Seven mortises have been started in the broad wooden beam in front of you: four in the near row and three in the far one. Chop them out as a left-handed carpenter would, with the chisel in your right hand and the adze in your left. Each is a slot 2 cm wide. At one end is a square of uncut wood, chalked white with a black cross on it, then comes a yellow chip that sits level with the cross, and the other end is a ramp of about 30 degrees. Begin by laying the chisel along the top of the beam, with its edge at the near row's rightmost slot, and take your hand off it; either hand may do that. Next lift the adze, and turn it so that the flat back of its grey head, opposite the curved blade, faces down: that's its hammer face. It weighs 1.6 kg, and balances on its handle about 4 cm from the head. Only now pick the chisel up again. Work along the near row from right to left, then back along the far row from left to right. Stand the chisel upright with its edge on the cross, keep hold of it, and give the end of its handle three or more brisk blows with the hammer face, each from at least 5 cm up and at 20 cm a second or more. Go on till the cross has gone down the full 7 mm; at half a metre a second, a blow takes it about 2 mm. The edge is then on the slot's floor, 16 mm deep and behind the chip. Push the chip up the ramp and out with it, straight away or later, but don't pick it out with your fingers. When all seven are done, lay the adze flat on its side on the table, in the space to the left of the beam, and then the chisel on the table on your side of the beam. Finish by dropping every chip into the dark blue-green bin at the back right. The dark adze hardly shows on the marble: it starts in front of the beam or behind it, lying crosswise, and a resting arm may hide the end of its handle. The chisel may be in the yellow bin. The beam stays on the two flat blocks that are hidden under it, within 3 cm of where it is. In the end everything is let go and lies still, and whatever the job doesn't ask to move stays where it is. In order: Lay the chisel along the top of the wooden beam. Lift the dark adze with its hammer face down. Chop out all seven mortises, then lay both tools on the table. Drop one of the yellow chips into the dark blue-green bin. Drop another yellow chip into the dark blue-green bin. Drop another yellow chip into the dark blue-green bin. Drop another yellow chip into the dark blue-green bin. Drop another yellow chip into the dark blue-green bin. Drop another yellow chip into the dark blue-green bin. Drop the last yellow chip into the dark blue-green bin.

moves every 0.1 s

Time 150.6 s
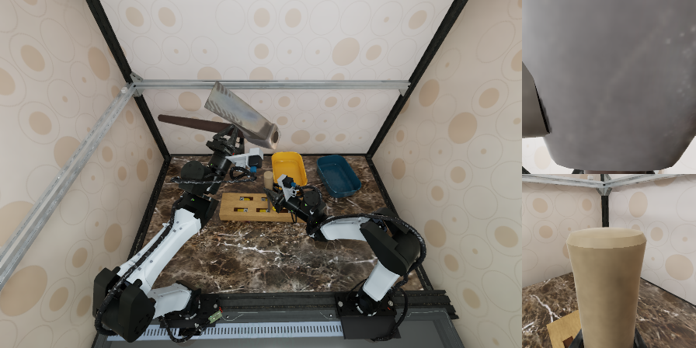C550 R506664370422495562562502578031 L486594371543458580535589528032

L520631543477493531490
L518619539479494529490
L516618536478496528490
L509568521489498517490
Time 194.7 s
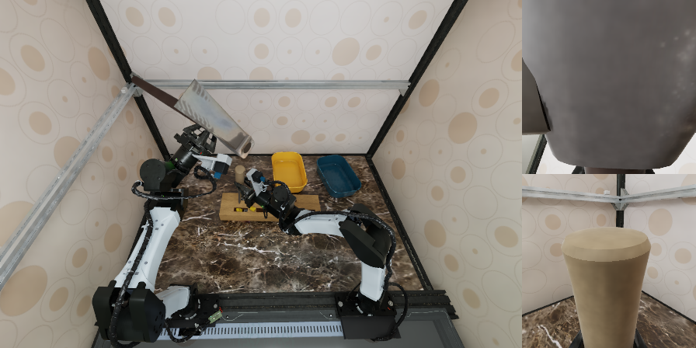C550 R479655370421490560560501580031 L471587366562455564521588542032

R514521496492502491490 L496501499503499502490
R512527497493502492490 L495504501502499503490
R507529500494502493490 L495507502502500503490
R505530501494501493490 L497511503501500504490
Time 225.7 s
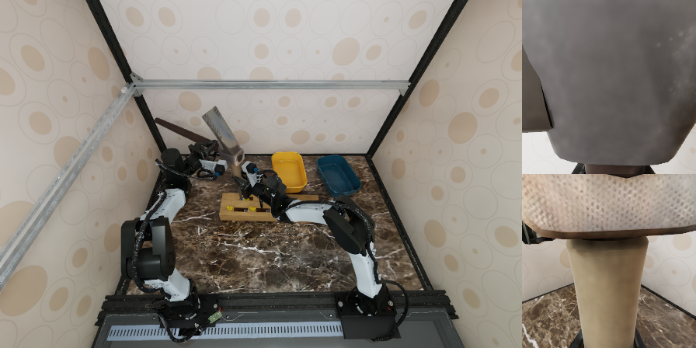C550 R475664385421497561561501579031 L460638400561497579503600501032

L513527495494508505490
L512527495494508505490
L512527495494508505490
L513527495494508505490
L512527495494508505490
L512527495494508505490
L513527495494508505490
L513487492504508502490
L514401471525510497490
L514403472525510498490
L517325435545513493490
L516326435545512492490
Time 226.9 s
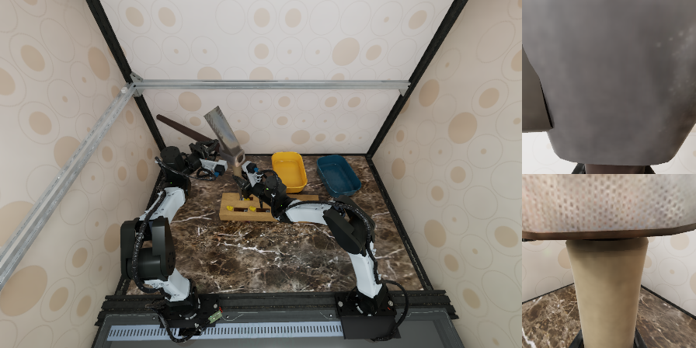C550 R475664386422497562562502578031 L461637400564499577501600501032

L513331437544510491490
R499500498 L509344439542507491490
R498500497 L505362444537505490490
R498500497 L502376450533504489490
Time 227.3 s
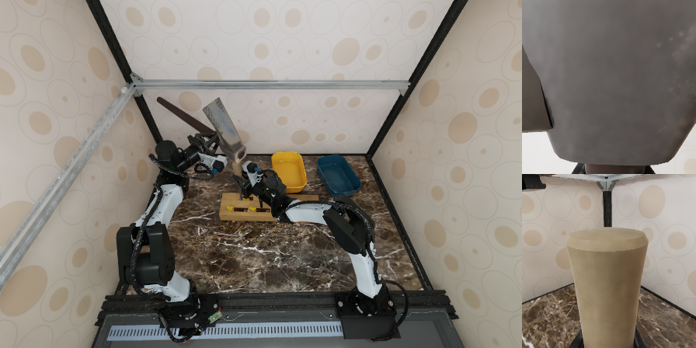C550 R476664386422497563563502578031 L465623395570490570501599514032

R498500497 L500383455530502488490
R498500498 L499388457529502489490
R499500498 L499395459528501490490
L501373441535503489490
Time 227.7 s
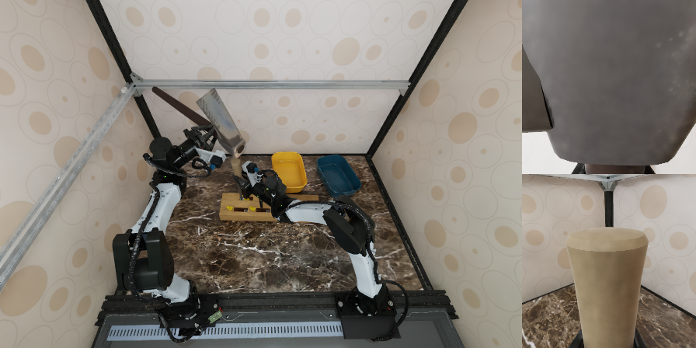C550 R476664386422497562562502578031 L465613392571483568504598521032

L500394449530503490490
L499422461524502491490
L498457479514502492490
L496488500502502492490
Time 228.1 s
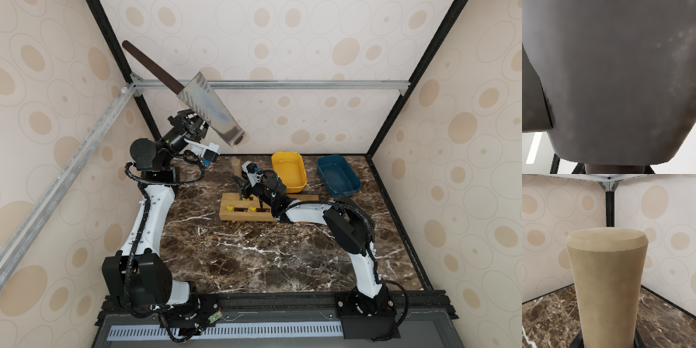C550 R475664385421497562562502579031 L467581373573459555506583555032

L494508519492501491490
L492518531485500490490
L490520534483500490490
L491519532485499491490
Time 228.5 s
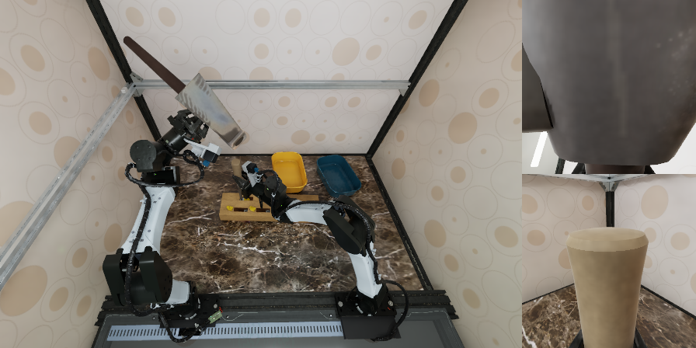C550 R475664385421497562562502579031 L468581373574458553508583555032

L491513525488498492490
L492505514493497493490
L494495502499497495490
L497489492505498498490
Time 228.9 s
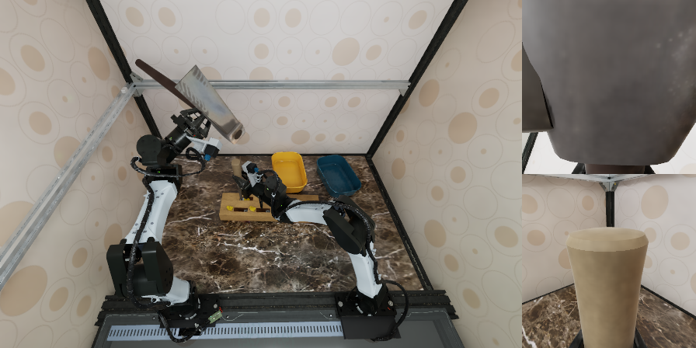C550 R475664385421497562562502579031 L465588383569462561515590540032

L501489488508499502490
L503491487508501503490
L504492486508501504490
L504492486507501504490
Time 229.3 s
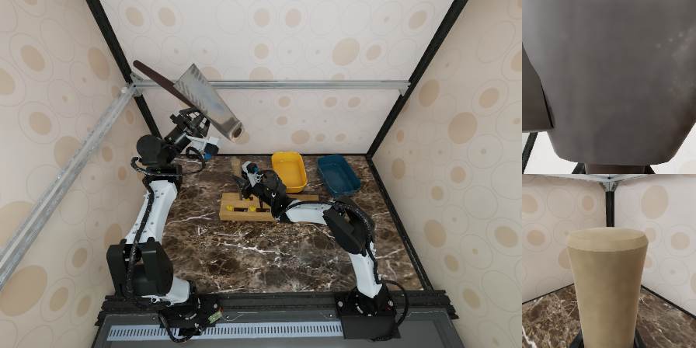C550 R475664385421497562562502579031 L465587383568461562515590540032

L502526509498499505490
L499608547476496510490
L499605546476497509490
L498674560456497512490
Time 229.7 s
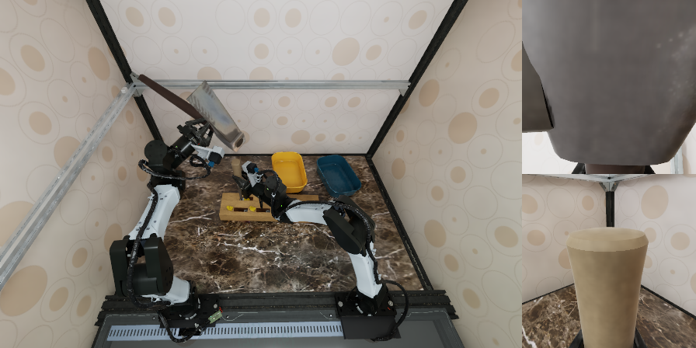C550 R475664385421497562562502579031 L464606390567473569507595530032

L499638547463499508490
L500635530466500509490
L503580511481503506490
L508526497499507506490
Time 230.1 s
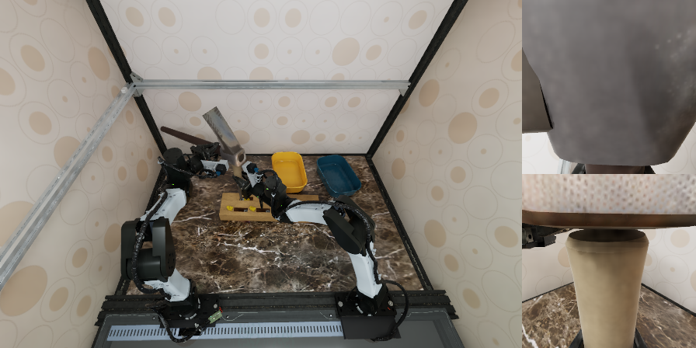C550 R476665386422498562562503578031 L462641400562503578508599490032

R500497500 L511518494506509511490
R500497499 L511519494505509510490
R499497499 L510520494504509509490
R500497499 L510521494503509509490
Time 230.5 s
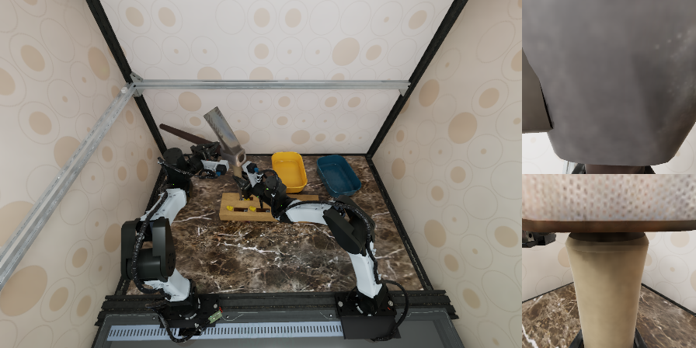C550 R476665386422498562562503578031 L462641400562502578506600493032

R500497499 L510521494502509509490
R500497499 L510521495501509508490
R499497500 L509522495500508506490
R499497500 L508524496498507505490
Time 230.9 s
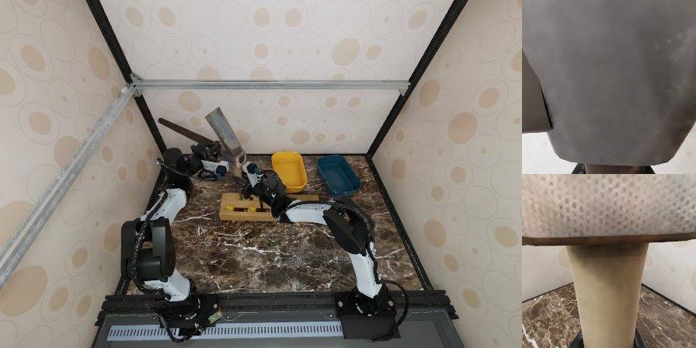C550 R476665385421498562562502579031 L462639400563499578502600500032

R499497500 L507525497496507504490
R500497500 L507526498494506503490
R500497501 L507526499493506503490
R501497501 L506526499493505502490
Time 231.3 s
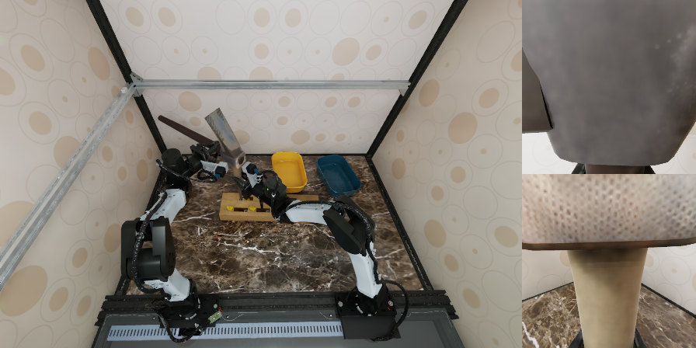C550 R475665385421498561561501579031 L462639399565498576501600502032

R501497501 L505525500493504502490
R501497502 L505525500492503502490
R501497502 L505526500492503502490
R501498502 L505526500492503502490
R500500502 L505526500492503502490
R500503502 L505526500492503502490
R500502502 L505526500492503502490
R500502502 L505526500492503502490
R500502502 L505526500492503502490
R500502502 L505526500492503502490
R500502502 L505526500492503502490
R500502502 L505526500492503502490
R500502502 L505526500492503502490
R500502502 L505526500492503502490
R500502502 L505526500492503502490
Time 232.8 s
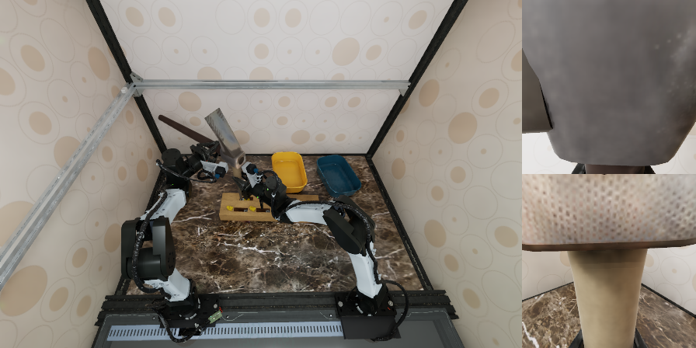C550 R475665385421498561561501579031 L462638399565497576501600502032

R500502502 L505485497502503500490
R500502502 L507397476524505494490
R500502502 L507399476523505494490
R500502502 L510319437544509490490
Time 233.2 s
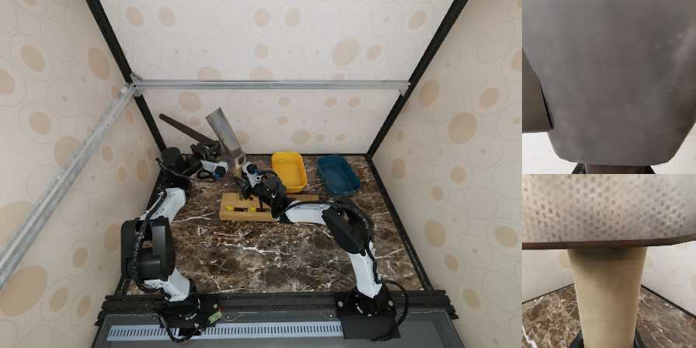C550 R475665386422496562562502579031 L463638399567499575500600502032

R500502500 L509321437544508488490
R499503499 L507326439544506488490
R497507498499498496490 L504343440541503488490
R497508498498498495490 L502362442536502488490
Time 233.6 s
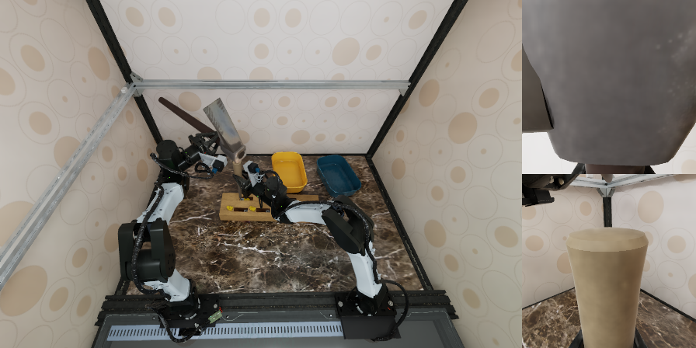C550 R476664386423493563563503578031 L465625397571490570500599513032

R497508498498498495490 L500373446532502488490
R497508498499498496490 L499376449530501487490
R498506498499498497490 L498378450530500488490
R498503499 L498385451530500489490
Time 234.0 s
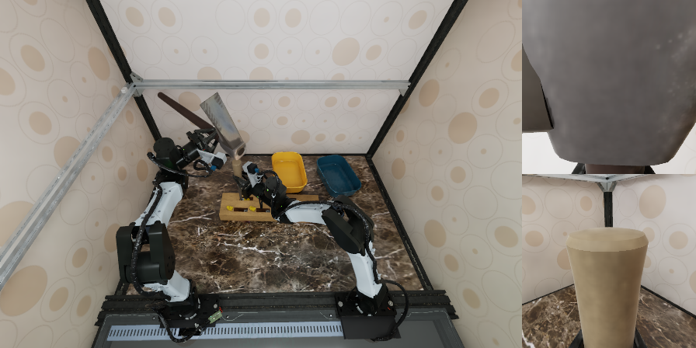C550 R476665386422496562562503578031 L465617394572485568504598518032

R499502499 L498398454528499490490
L500385439533502489490
L500411450525502490490
L499441467517502492490
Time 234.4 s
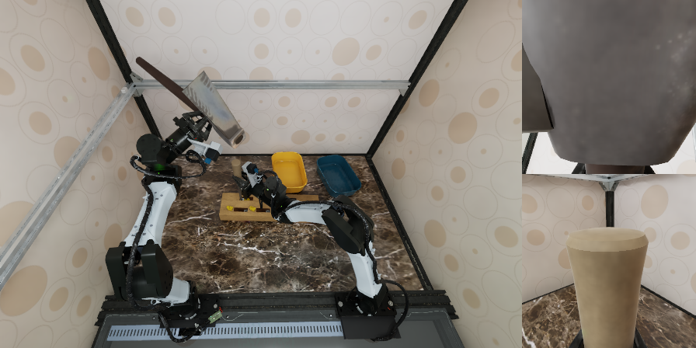C550 R475665386422496562562502579031 L466587379572464559507589545032

L497474487508501493490
L495501508498501493490
L493519525489501492490
L491527535483500491490
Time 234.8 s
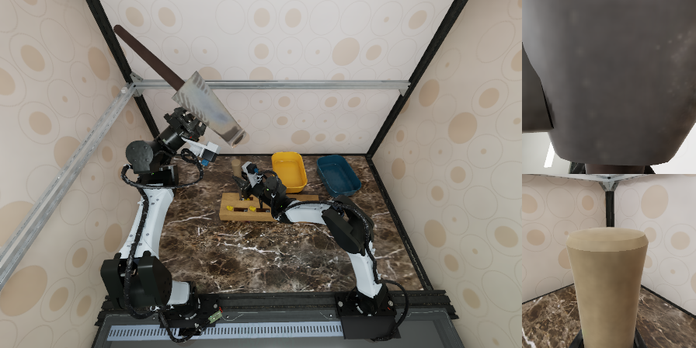C550 R475665386422496562562502579031 L468576370574455550507580560032

L491528537482500491490
L491526534484499492490
L492520525487498493490
L493511514492497495490
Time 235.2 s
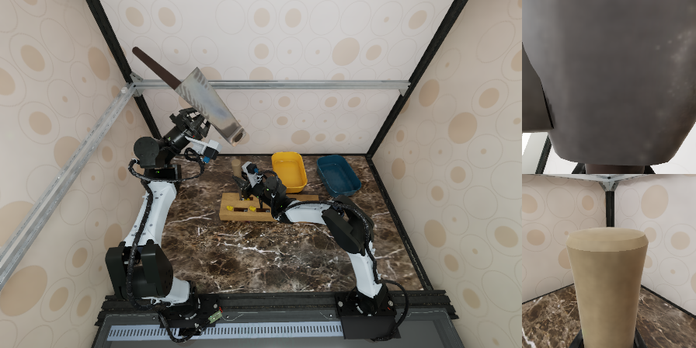C550 R475665386421496562562502579031 L467585379572461557513588545032

L495498502499497497490
L498488492506498500490
L501483485510499502490
L504484483511501503490
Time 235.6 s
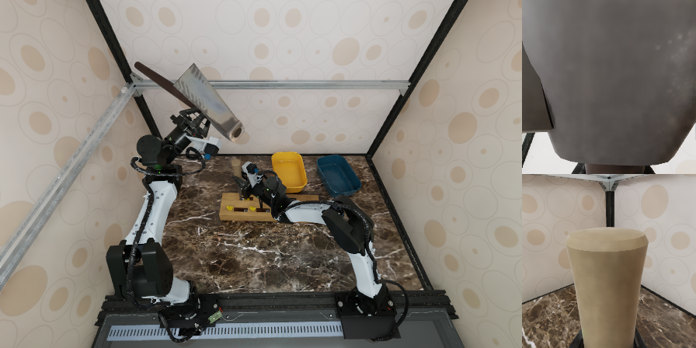C550 R475665386421496562562502579031 L465588383568462563516591539032

L505485482511502504490
L504485483511501504490
L504486483510501504490
L505487484509502503490
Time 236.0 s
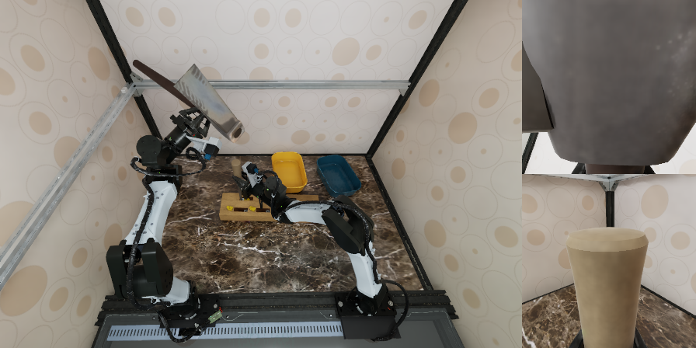C550 R475665386421496562562502579031 L465587383568461562514590541032

L505487484508502503490
L504487485508502502490
L504487485508502502490
L503489488507502502490
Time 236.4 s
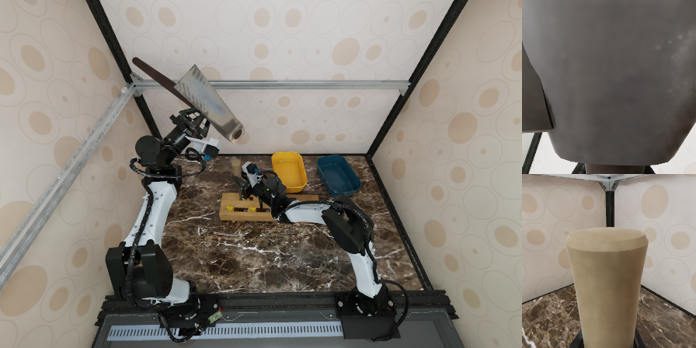C550 R475665386421496562562502579031 L465586381569461561514590542032

L502490491506501501490
L501492494506500501490
L500493496505500500490
L499493497504499499490
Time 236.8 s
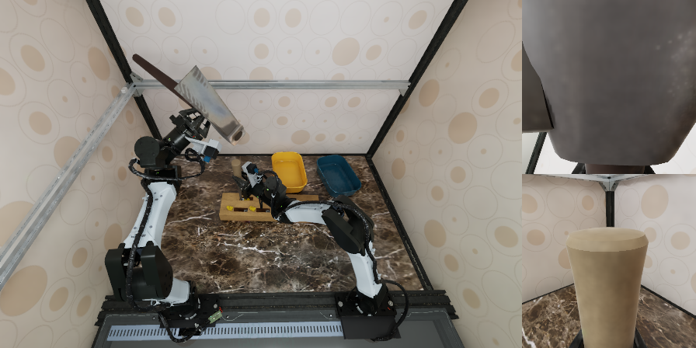C550 R475665386421496562562502579031 L466586379570461559513589543032

L497528521494497501490
L494611560473493507490
L494610559473494506490
L494604556472495504490
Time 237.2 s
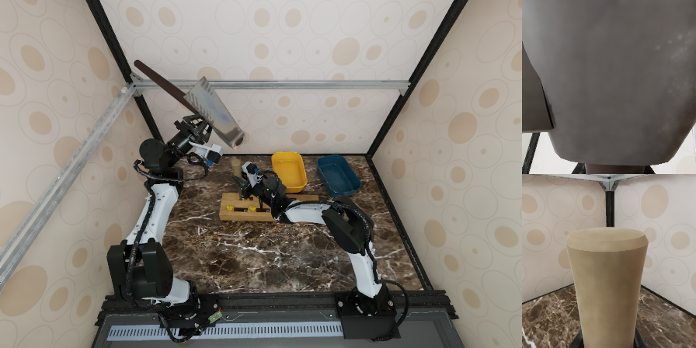C550 R475665386421496562562502579031 L465597385570468564507592539032

L493667565453495506490
L495636546463496505490
L497600527475498505490
L500594515478500506490
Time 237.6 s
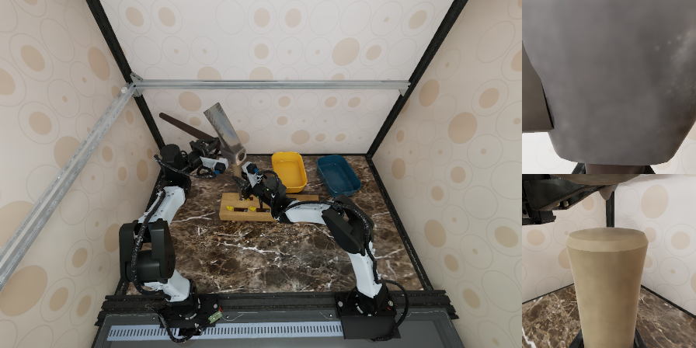C550 R475665386421496562562502579031 L463637400565501576504600495032

L504551502493503506490
L508522494504507506490
L509520493506508508490
L509521493505508507490
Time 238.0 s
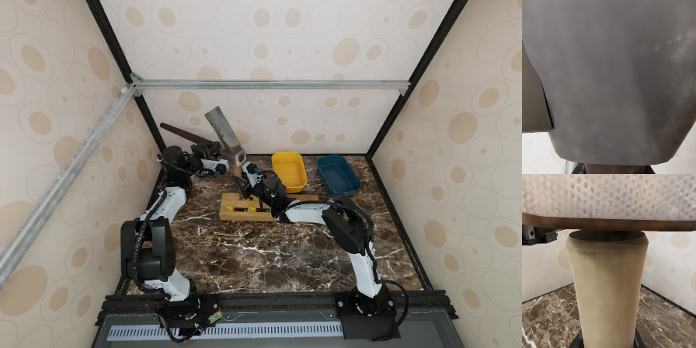C550 R475665386422497562562502579031 L462641401563504578505599491032

L509521493504508507490
L509522493504508507490
L509522493503508506490
L508522494502507506490
